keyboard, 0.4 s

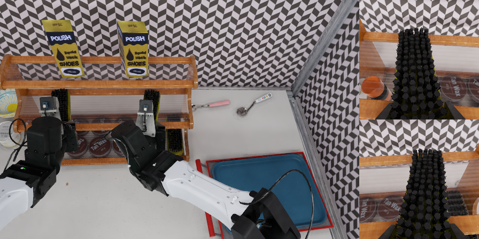R -29 717 455, 0 47 88, 100 -1 0, 50. L -258 714 444, -13 48 87, 99 0 15, 51. Camera 895, 7 83 56, 100 -9 0

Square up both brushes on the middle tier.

R> d3 f9 q5 x5 L> a5 f10 s3 e4 x4
